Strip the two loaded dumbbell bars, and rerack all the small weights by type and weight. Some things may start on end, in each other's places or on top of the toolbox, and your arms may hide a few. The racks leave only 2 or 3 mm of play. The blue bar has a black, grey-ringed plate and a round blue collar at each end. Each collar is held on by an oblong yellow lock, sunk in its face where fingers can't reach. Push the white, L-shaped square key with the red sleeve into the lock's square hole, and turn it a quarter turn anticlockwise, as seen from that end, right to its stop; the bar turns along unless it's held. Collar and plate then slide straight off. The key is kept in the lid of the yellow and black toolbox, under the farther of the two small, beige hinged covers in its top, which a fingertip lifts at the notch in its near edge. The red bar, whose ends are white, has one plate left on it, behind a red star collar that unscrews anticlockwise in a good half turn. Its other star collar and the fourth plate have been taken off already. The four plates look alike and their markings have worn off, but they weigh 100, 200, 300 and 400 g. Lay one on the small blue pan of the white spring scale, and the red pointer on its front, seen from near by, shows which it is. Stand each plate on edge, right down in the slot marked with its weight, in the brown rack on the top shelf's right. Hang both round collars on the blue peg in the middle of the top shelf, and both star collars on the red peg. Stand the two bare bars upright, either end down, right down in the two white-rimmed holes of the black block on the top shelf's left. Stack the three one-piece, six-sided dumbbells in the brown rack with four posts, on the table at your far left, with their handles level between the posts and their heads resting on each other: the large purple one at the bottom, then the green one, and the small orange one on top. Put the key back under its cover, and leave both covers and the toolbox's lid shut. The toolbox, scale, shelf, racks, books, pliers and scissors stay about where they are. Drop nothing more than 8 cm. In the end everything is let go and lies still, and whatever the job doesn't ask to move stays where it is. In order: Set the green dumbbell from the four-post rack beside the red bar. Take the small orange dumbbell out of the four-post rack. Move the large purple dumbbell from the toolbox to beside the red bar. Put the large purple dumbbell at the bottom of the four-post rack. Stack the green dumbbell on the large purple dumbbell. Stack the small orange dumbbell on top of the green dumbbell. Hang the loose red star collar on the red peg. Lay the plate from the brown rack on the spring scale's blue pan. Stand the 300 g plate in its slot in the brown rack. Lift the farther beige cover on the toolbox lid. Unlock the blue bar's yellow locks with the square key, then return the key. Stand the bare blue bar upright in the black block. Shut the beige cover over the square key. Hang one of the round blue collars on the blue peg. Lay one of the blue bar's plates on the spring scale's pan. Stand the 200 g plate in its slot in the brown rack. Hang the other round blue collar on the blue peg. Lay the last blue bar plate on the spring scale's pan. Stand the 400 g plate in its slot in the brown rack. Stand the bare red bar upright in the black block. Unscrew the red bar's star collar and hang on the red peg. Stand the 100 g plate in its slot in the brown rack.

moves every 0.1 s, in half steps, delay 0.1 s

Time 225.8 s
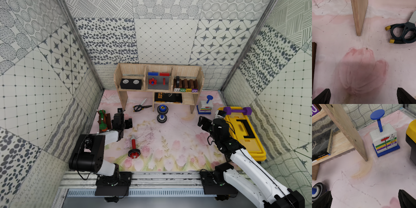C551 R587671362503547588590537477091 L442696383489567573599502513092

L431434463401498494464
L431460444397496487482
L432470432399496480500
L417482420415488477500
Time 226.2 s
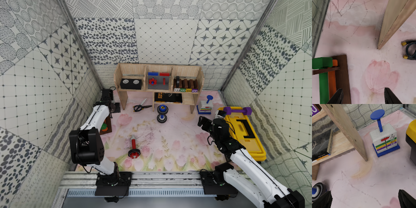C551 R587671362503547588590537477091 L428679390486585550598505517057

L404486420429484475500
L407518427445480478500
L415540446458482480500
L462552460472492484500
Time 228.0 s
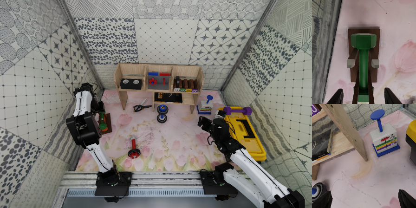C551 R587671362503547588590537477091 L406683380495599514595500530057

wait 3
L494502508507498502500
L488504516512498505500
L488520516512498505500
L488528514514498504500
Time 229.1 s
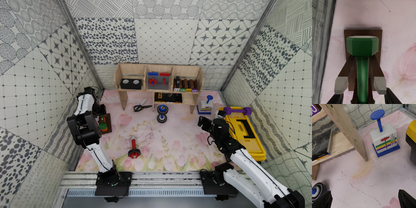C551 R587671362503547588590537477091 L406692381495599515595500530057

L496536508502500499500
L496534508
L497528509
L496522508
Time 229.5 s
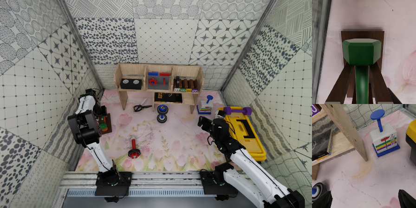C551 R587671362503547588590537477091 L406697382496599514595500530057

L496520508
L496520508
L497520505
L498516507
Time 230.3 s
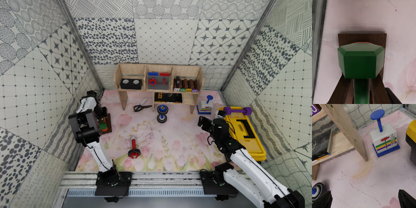C551 R587671362503547588590537477091 L406701383496599515595500530057

L497504503
L497504503
L498504501
hold
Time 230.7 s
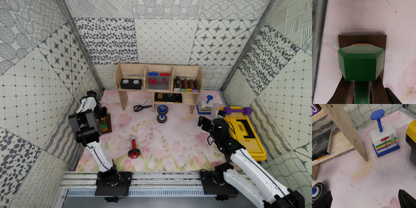C551 R587671362503547588590537477091 L406701383495599516595500530057

hold
hold
hold
hold
L501500497498500501460
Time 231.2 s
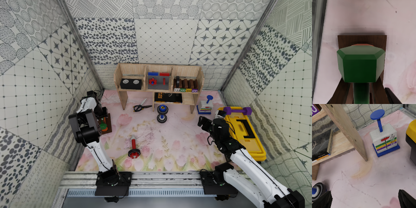C551 R587671362503547588590537477091 L406701383495599516595500530057

L503500495498500501460
L499472498501500502463
L499444504507500502480
L500424500505500503481
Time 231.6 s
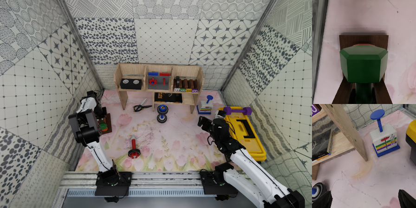C551 R587671362503547588590537477091 L406701383495599515595500530020

L502406499505500503481
L503392501507500502490
L502388499507500502490
L501386502509500503490
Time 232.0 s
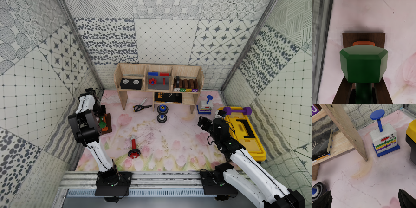C551 R587671362503547588590537477091 L405693383496599514595500530020

L499386504512500505490
L499396504512500505490
L501404508509500503490
L501422504508500504490
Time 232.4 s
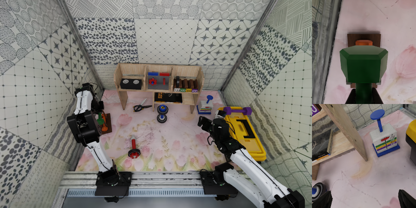C551 R587671362503547588590537477091 L405684383495599514595500530020

L502442499505500503490
L502464499
L501470497
L501470502
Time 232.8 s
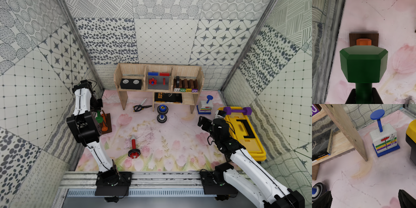C551 R587671362503547588590537477091 L405679383496599514595500530020

L497470505507500502490
L498470507507500502490
L498470507507500502490
L498476507507500502490
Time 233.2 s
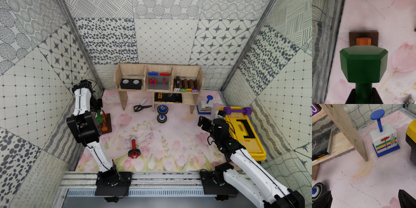C551 R587671362503547588590537477091 L405678383495599515595500530020

L499484503
L502490499
L500490500
L500490500
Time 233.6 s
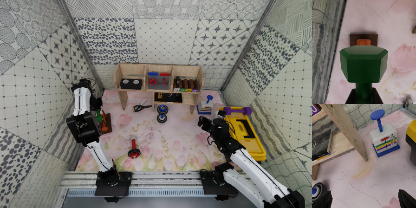C551 R587671362503547588590537477091 L405677383495599516595500530020

L498490501
L500492500
L500492500
L500492500
L500492500
L500494500
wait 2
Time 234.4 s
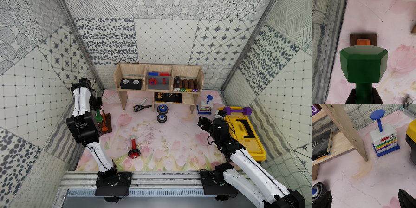C551 R587671362503547588590537477091 L405675383495598517595500530020

hold
L499504503
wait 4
L518482477498504501490
L538460454499508503490
L565452422499514503490
L585452399499518503490
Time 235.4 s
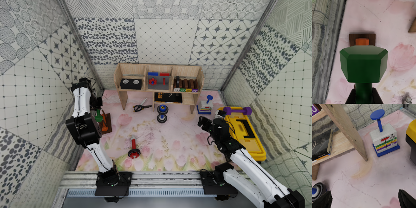C551 R587671362503547588590537477091 L408673381495598519596500529020

L592478388499522503490
L591502393499524503490
L577536414499524504490
L566556439504524505490
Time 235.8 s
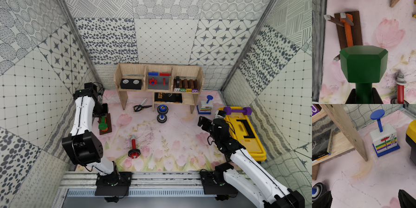C551 R587671362503547588590537477091 L424667363497598521598499518020

L546588466506522506490
L535610484508520506490
L525630488504518505490
L523638486502516506490
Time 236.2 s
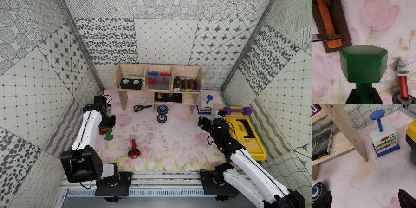C551 R587671362503547588590537477091 L434681353499598521600499507020

L515630482495512504490
L510622480490508501490
L501588496494506502490
L497570503497504503490
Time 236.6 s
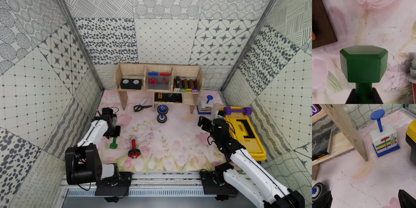C551 R587671362503547588590537477091 L438703348501599516600499502020

L496542506
L495526504
L497522497494504502490
L499522490492504502490
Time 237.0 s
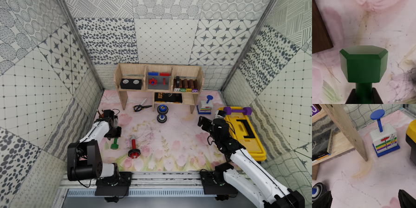C551 R587671362503547588590537477091 L437705350500598519600499502020

L498522486490504501490
L498522486490504501490
L499520485490502501490
L500514487494502502490
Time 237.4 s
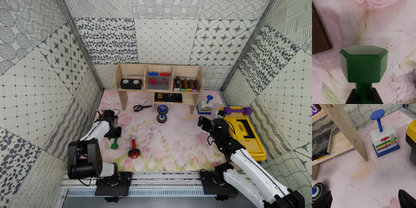C551 R587671362503547588590537477091 L437707349500599517600500501020

L500506494
hold
hold
hold
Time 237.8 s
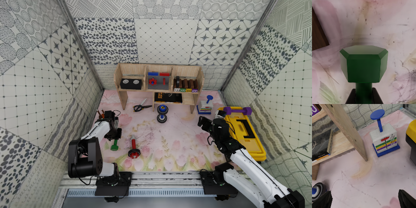C551 R587671362503547588590537477091 L437708348500599515600500500020

hold
L501500502
L499504504
L499510503
L498516501
L499518498
L499520496
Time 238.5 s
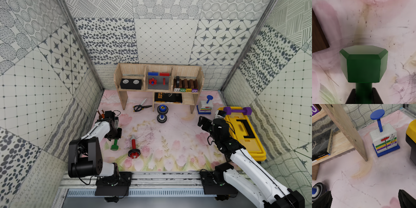C551 R587671362503547588590537477091 L437709349500599516600500500020

L497520499
L497518499
L499520498
L500520500
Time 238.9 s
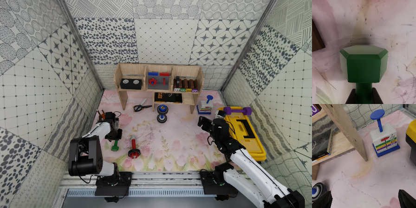C551 R587671362503547588590537477091 L437712348500599516600500500020

L500518500
L498520501
L497522499
L499522496
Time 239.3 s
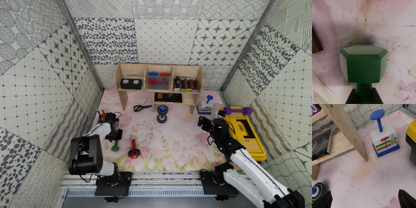C551 R587671362503547588590537477091 L437713349499599517600501500020

L500500500500500500490
hold
L499498498
hold
L497498499
L499498492497500499524
L499500485494500500524
L498474480494498502520
L494450475492496502500
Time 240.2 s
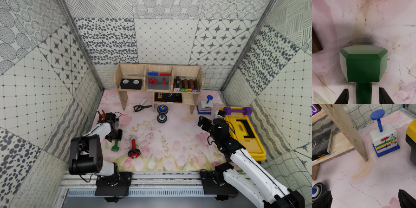C551 R587671362503547588590537477091 L437713348499599516600501500042

L484420476488492516500
L476404476483488526500
L468410504472484557500
L458422526464480583500
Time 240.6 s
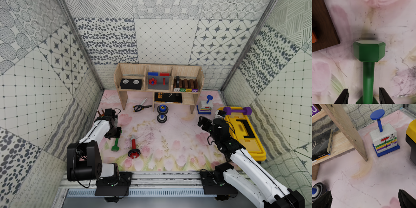C551 R587671362503547588590537477091 L436700349490598515600510501042

L456442558473478599500
L447454570487476607500
L436468569505476612496
L432478577518480612500
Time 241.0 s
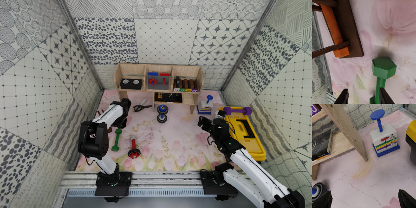C551 R587671362503547588590537477091 L434693363450586505586550502042

L432496577525488608500
L436506580526494601500
L436516569519498578500
L436526561514500556500
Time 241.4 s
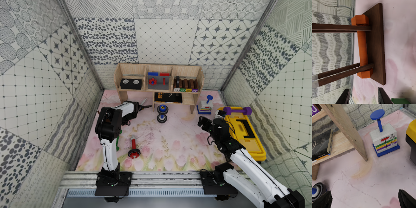C551 R587671362503547588590537477091 L427697374415553505553584509039

L433524541507498534500
L427524528502496520500
L440518522500498513500
L456518521497502509500
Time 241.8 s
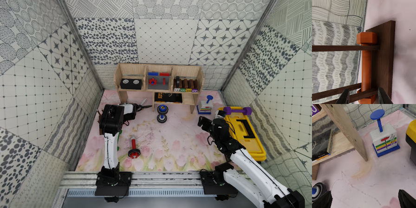C551 R587671362503547588590537477091 L418702381408539506540591514039

L475516508492504509500
L485514501490504509500
L489512493490502509500
L489510491490500509500
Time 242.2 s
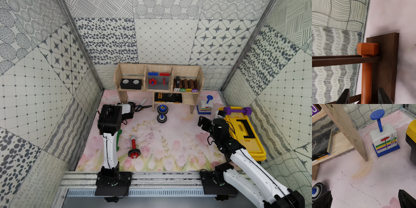C551 R587671362503547588590537477091 L415703384408539508540590516039

L488510489490500509500
L487510487490498508500
L490508489492498507500
L492504490493498504500
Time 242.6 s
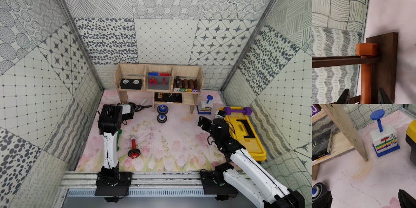C551 R587671362503547588590537477091 L415704383407537507538592513039

L496498493
L499496496
hold
hold
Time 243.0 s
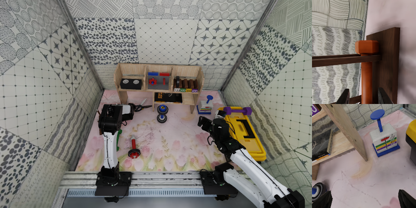C551 R587671362503547588590537477091 L414704382407535506536593511039

hold
hold
hold
L492494509506500500500
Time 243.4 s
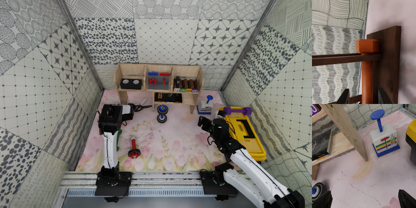C551 R587671362503547588590537477091 L414704382407535505536593511039

L486488515511502501500
L470490512511502501500
L465492507509502501500
L471486507508502499500
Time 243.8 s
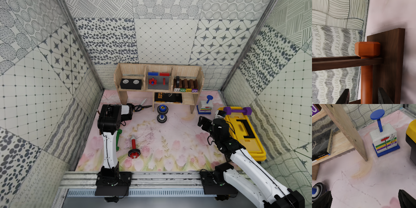C551 R587671362503547588590537477091 L411706382406535505535593512039

L476480516511502501500
L481478519511504501500
L484480516511504501500
L487486511506504500500
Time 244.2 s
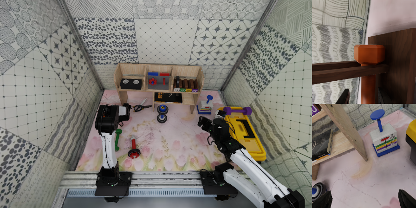C551 R587671362503547588590537477091 L406707382406535505535593512039

L493488511506504500500
L495492510504504499500
L496498508
L495500504503502497500
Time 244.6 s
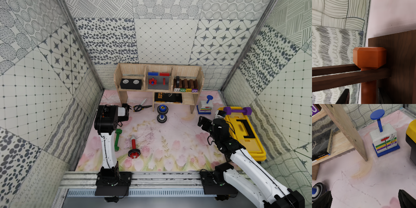C551 R587671362503547588590537477091 L405707382406534505534593511039

L497500503
hold
hold
hold
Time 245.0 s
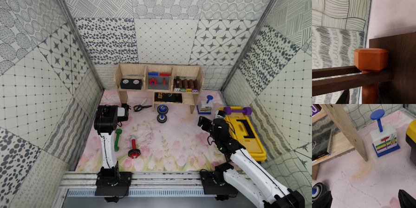C551 R587671362503547588590537477091 L404707382406533505534593512039

hold
L503500503
L503500503
L503500503
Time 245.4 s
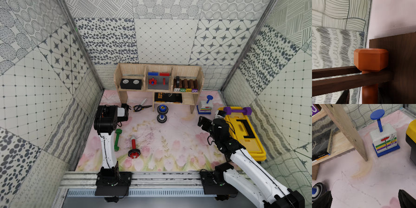C551 R587671362503547588590537477091 L404707382406533506534593512039

L503500503
L503500503
hold
hold
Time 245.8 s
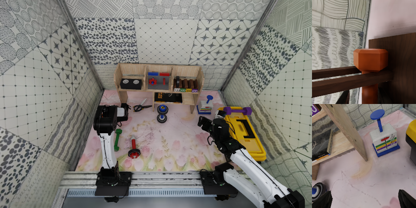C551 R587671362503547588590537477091 L404707382406535506535593512039

hold
hold
L502500499500500500461
L501500497498500501461
L501474502500500506481
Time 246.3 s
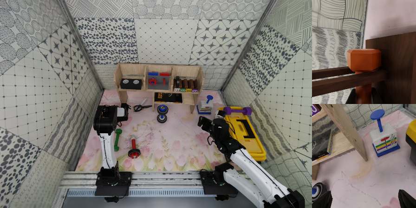C551 R587671362503547588590537477091 L404709383407537506538592512020

L502452506503500510481
L501432508504500511481
L499412509506498511490
L499402511506498511490
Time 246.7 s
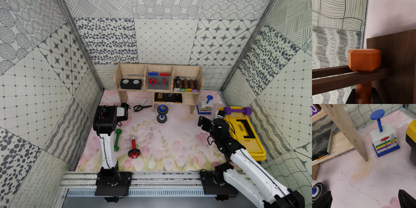C551 R587671362503547588590537477091 L405706382408538506539592511020

L500400506504500511490
L501404502501500510490
L500404500501500510490
L499404503502500512490
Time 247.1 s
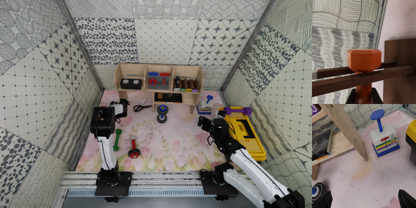C551 R587671362503547588590537477091 L405694383408538506539591512020

L499404503504500511490
L499402504504500511490
L498400507506500511490
L498400507506500511490
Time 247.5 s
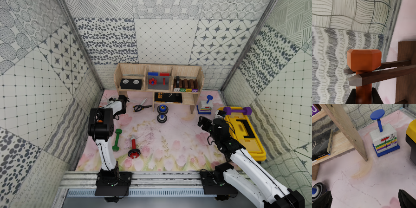C551 R587671362503547588590537477091 L405686383408538507539591513020

L499400504508500510490
L496424501504498511490
L492450496497498511490
L491472492493498511490
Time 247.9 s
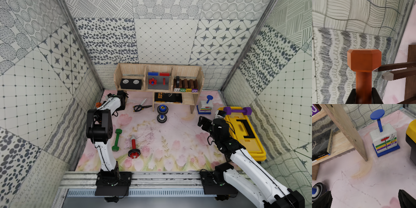C551 R587671362503547588590537477091 L405676384408538508539591515020

L493478492495498512490
L495476497497498511490
L496476499499498511490
L494476500499498511490
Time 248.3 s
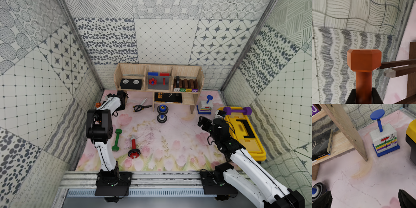C551 R587671362503547588590537477091 L405676383408538507539591512020

L492476502502498512490
L492478502502498512490
L494482502503498510490
L496488501502498508490
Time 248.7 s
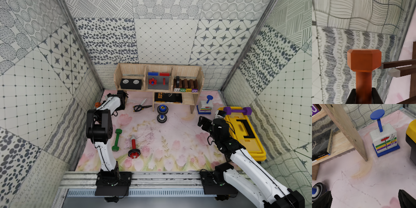C551 R587671362503547588590537477091 L404674383407536506537592512020

L498494501
hold
hold
L501506502
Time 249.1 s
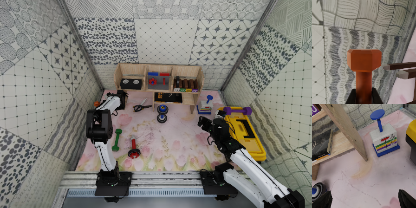C551 R587671362503547588590537477091 L404672383406533506534593514020

L501506502
L501506502
L501506502
L501506502
L500506500
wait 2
